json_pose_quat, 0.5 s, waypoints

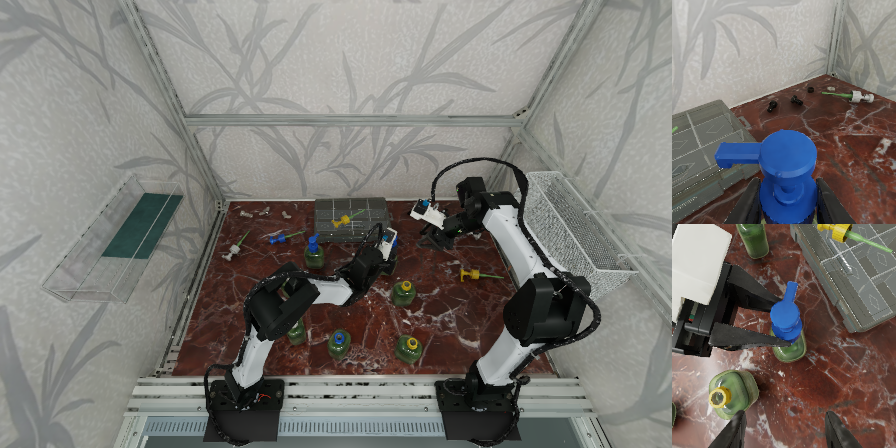R 372 -190 225, 21 58 -79, 91 -40 -6, 47. L 399 -112 156, 80 -57 -19, -58 -81 0, 32. Camera -115 56 886, 64 1 -77, 1 -100 -1
{"right": {"position": [0.372, -0.190, 0.225], "rotation": [0.198, -0.797, -0.509, -0.256], "gripper": 0.047}, "left": {"position": [0.399, -0.112, 0.156], "rotation": [0.196, 0.733, -0.235, 0.607], "gripper": 0.032}}

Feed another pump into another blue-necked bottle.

{"right": {"rotation": [0.199, -0.797, -0.509, -0.256], "gripper": 0.046}, "left": {"position": [0.396, -0.109, 0.135], "rotation": [0.198, 0.731, -0.233, 0.610], "gripper": 0.000}}
